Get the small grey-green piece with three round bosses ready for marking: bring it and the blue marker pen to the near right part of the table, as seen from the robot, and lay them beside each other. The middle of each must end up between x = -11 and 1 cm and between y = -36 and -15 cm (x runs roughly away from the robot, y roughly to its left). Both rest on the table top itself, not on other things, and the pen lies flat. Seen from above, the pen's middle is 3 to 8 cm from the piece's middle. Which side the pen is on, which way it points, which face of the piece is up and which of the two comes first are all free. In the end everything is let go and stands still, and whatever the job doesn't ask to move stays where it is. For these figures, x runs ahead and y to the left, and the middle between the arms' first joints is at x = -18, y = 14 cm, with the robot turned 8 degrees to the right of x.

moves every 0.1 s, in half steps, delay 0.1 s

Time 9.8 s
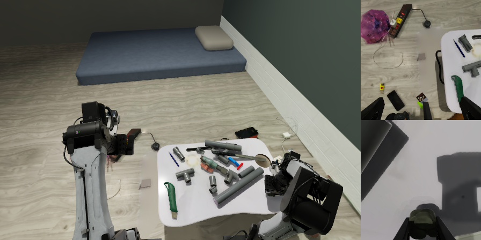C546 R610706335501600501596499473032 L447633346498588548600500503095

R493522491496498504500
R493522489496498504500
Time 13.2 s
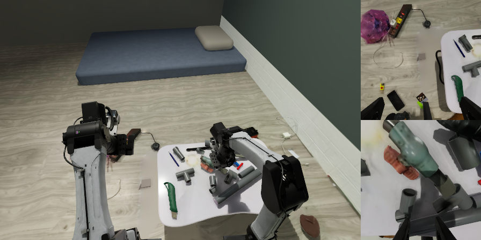C546 R543689359499600502596500529031 L447633346498588548600500503095

R369490554504478502495
R380492547502480502500
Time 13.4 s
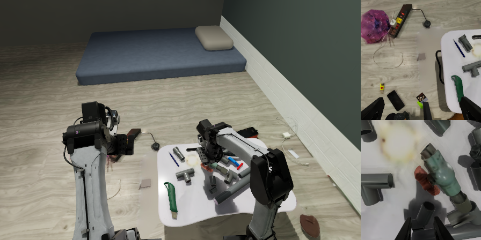C546 R534689363498600504594500535029 L447633346498588548600500503095

R395492536500482500500
R403492530500484500500
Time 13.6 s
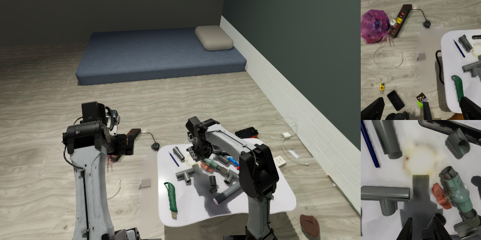C546 R524689367498600504591500541027 L447633346498588548600500503095

R412496525500486500495
R420500522498486500495
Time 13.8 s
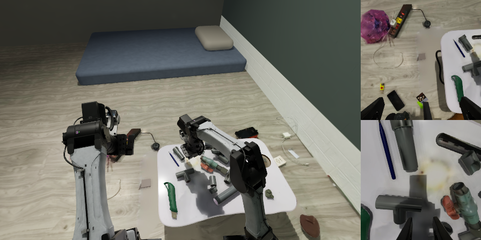C546 R515689371497600505589500546026 L447633346498588548600500503095

R428506520498488498500
R432510519498490498500
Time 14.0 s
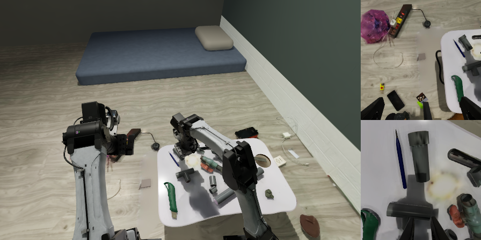C546 R508689373496600506587501549022 L447633346498588548600500503095

R434522517498490498500
R436532517498490498500
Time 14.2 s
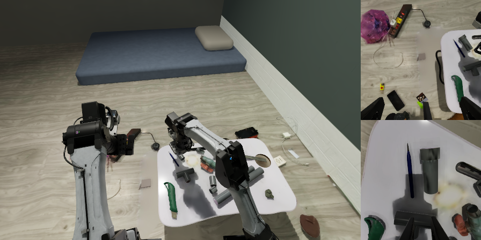C546 R501691376496600506585501552022 L447633346498588548600500503095

R455542510498492498500
R472550502
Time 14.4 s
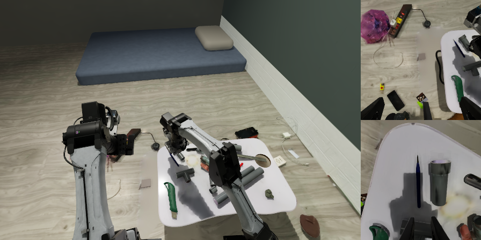C546 R497693378496600506584501554022 L447633346498588548600500503095

R488532495
R492516499
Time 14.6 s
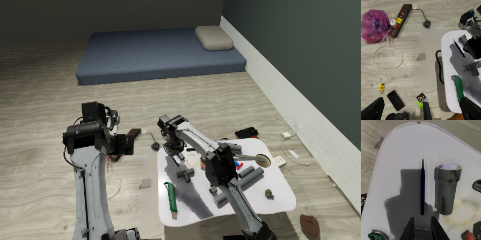C546 R496697377497600504584500555022 L447633346498588548600500503095

R492508501
R492508499
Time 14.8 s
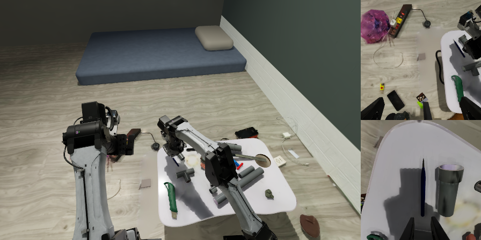C546 R496697377497600504584500555022 L447633346498588548600500503095

R494508500
R494508498
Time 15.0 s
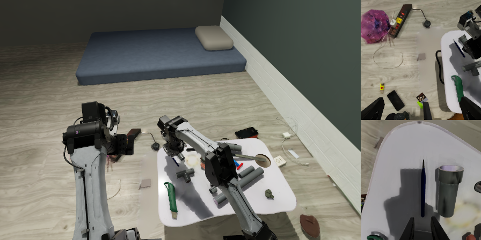C546 R496697378497600505584500555022 L447633346498588548600500503095

R496508498
R496508498
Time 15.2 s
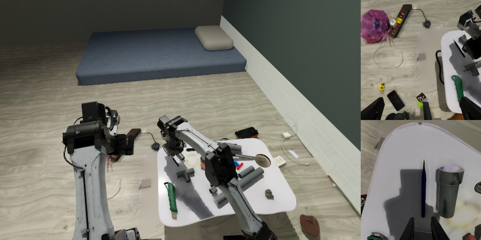C546 R495698377496600505584500555022 L447633346498588548600500503095

R498506500
hold
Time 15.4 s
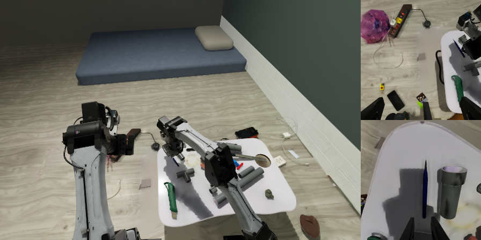C546 R495698377497600504583500555022 L447633346498588548600500503095

hold
hold
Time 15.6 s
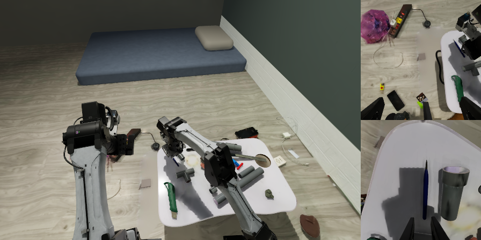C546 R495699377497600504583500555022 L447633346498588548600500503095

R500496502
R500496502
R500496502
R500496502
R500496502
R500496502
R499510508504502502500
R497522514506504504500
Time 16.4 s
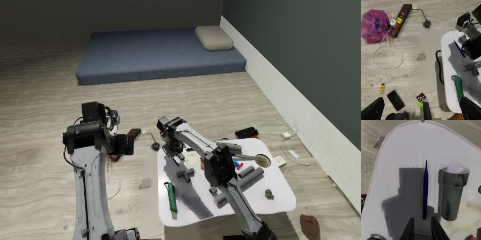C546 R495699377497600504583500555022 L447633346498588548600500503095

R499538512506504504500
R501542510504504502500
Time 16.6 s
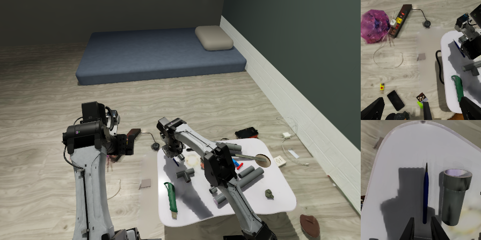C546 R495702377497600505583500555022 L447633346498588548600500503095

R499534508504504502500
R499524510504504504500
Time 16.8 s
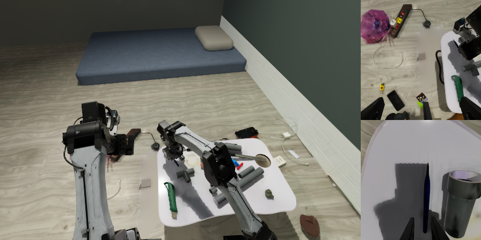C546 R495706377497600505583500555022 L447633346498588548600500503095

R502522506
R506522500500502500500
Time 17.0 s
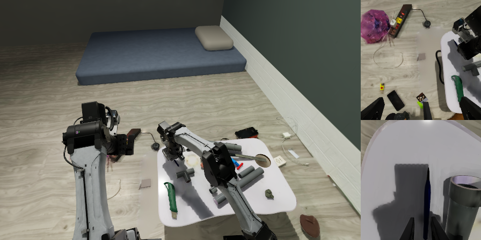C546 R495708378497600505583500555022 L447633346498588548600500503095

R504512500
R504506500
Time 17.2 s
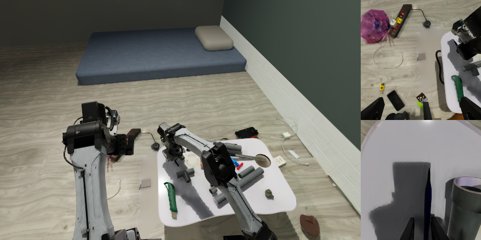C546 R495709378497600505583500555022 L447633346498588548600500503095

R504506500
R506504500
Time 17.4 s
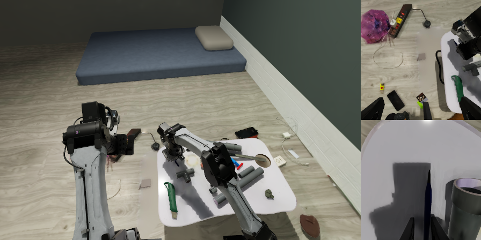C546 R495709378496600506583500555022 L447633346498588548600500503095

R506506498
R508504499
R506504498
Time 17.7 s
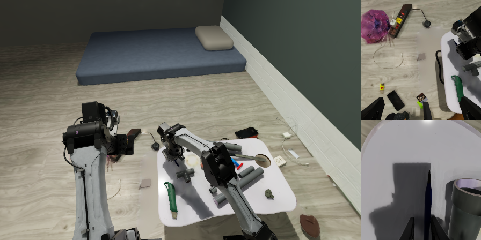C546 R495709378496600505583500555022 L447633346498588548600500503095

hold
hold
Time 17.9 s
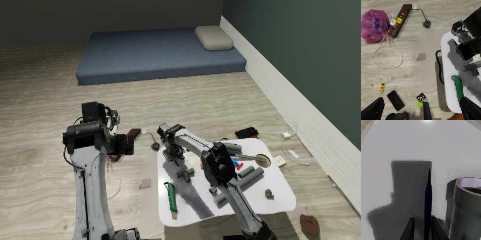C546 R495710377497600505583500555022 L447633346498588548600500503095

hold
R500498500500502502478
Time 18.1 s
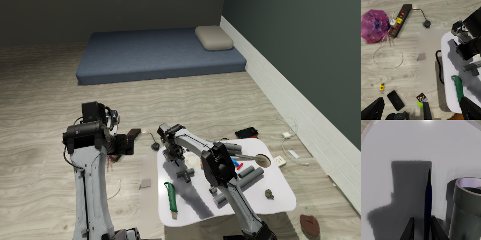C546 R495710377497600505583500555022 L447633346498588548600500503095

R500498500500502500478
R502498500500502500492
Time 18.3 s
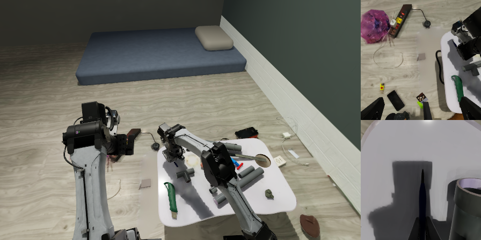C546 R495710377496600505584501555008 L447633346498588548600500503095

R504498500500500500494
R504498500500500500494
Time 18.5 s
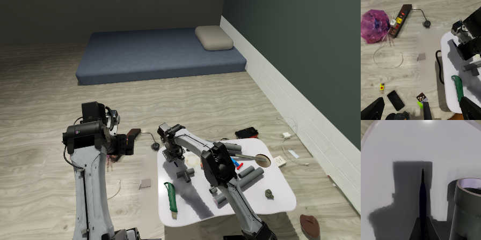C546 R495710377496600505584501554007 L447633346498588548600500503095

R504498500500500500494
R504488500
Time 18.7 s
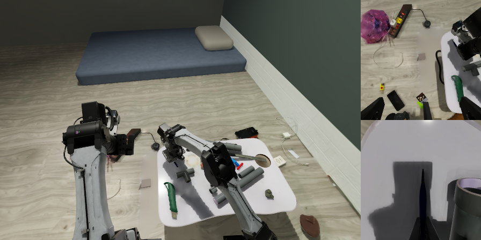C546 R495710377496600505584501554007 L447633346498588548600500503095

R502480500
R504456498500500498494
R506432496498500498494
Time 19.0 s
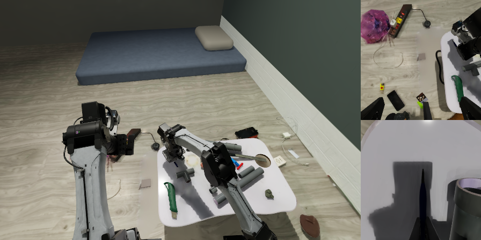C546 R495710377496600505584500554007 L447633346498588548600500503095

R500412502
R494408506504500504494
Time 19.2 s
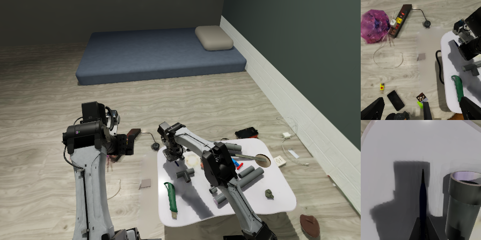C546 R496706377498600504584500554007 L447633346498588548600500503095

R496438500
R503472490
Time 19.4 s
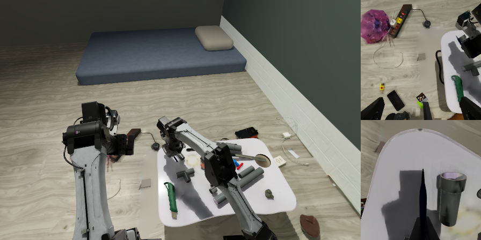C546 R494699379495600507584500554007 L447633346498588548600500503095

R503484490
R498482496
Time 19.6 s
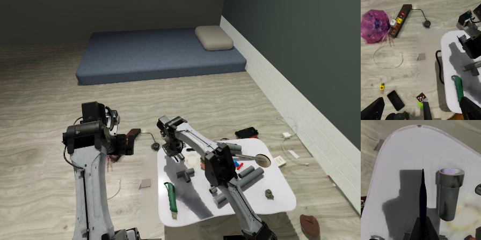C546 R495698378497600505584500554007 L447633346498588548600500503095

R496482500
R494482502
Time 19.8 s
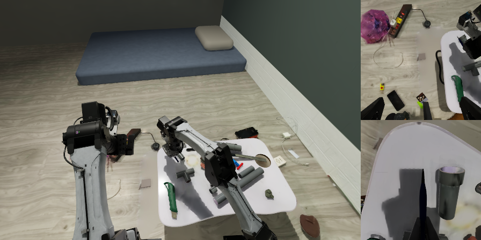C546 R496698377497600505584500554007 L447633346498588548600500503095

R494482502
R492484503
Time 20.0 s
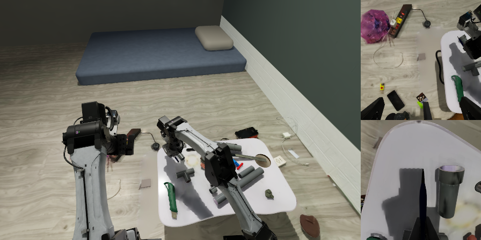C546 R496698378497600505584500554007 L447633346498588548600500503095

R494492502
R496492502
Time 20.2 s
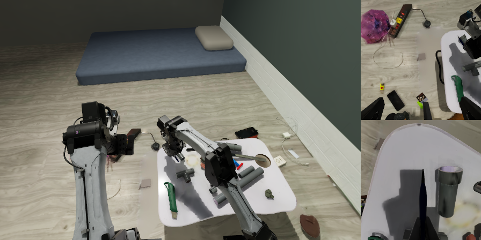C546 R495697378497600505584500554007 L447633346498588548600500503095

R496496500
hold
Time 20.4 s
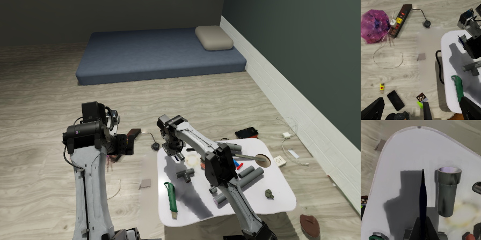C546 R495696378496600506584500554007 L447633346498588548600500503095

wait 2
R514480495500500500507
R531460490
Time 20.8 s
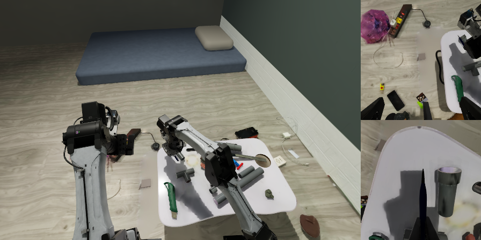C546 R495696378496600506584500554007 L447633346498588548600500503095

R554450480
R572446476502502500500
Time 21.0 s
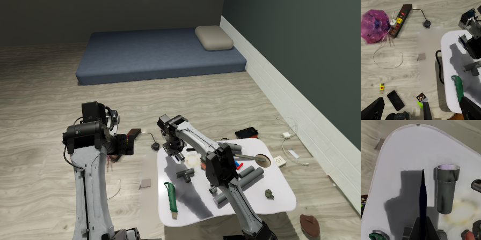C546 R497695377497600505584500554007 L447633346498588548600500503095

R584454475502504502500
R584468477
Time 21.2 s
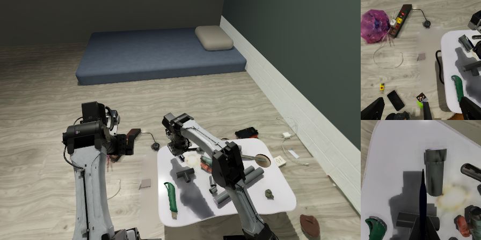C546 R504690374498600504585499552007 L447633346498588548600500503095

R586486477504502502500
R590496473504502502500
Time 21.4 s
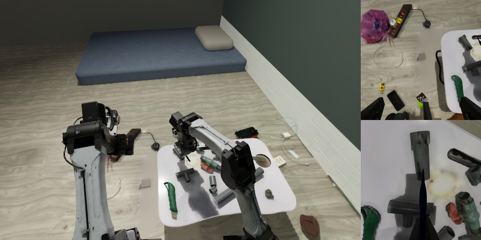C546 R512687372498600505587499550007 L447633346498588548600500503095

R599500470504502502500
R607500468506504504500
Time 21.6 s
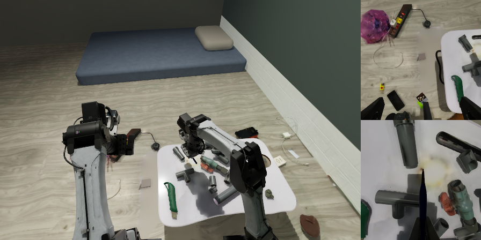C546 R520687368499600504588499548007 L447633346498588548600500503095

R623498466506504504500
R634500461506506504500
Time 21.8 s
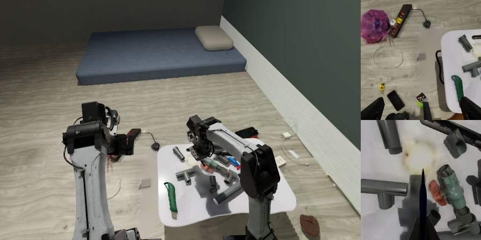C546 R530686365499600504589499545007 L447633346498588548600500503095

R642502455504506504500
R646504452504506502500
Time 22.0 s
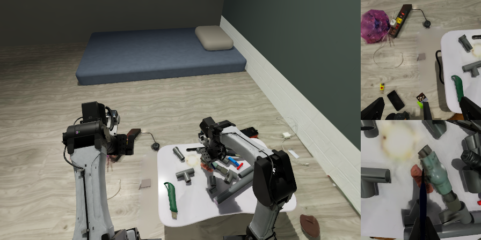C546 R543685361499600505591499540007 L447633346498588548600500503095

R647506450502504502500
R647508448502502502500
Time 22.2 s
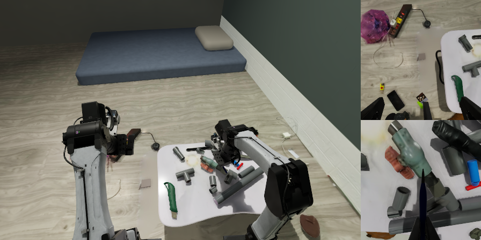C546 R556685357499600506594499535007 L447633346498588548600500503095

R647508446500500502500
R647510444500500502500
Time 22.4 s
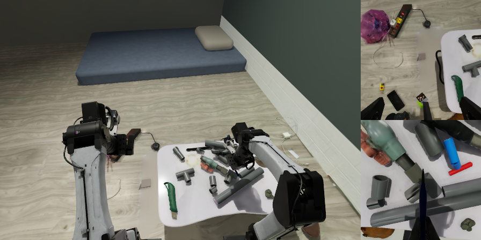C546 R569685353499600507595499530007 L447633346498588548600500503095

R645510443500498502500
R641512439498494502500
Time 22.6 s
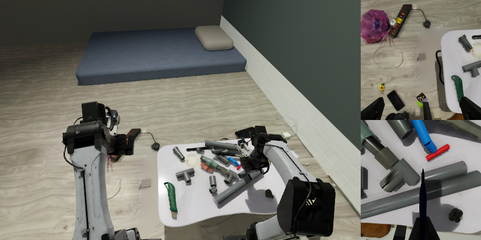C546 R583684349500600508597499524007 L447633346498588548600500503095

R639514439498492504500
R635516441498490504500
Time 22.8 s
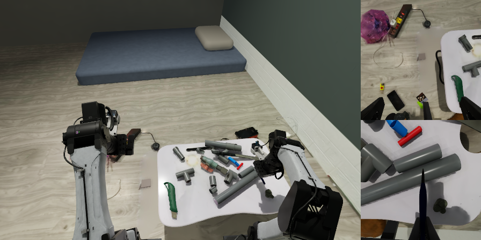C546 R600684343501600508598498518007 L447633346498588548600500503095

R624530450498488504500
R615542463500486504500
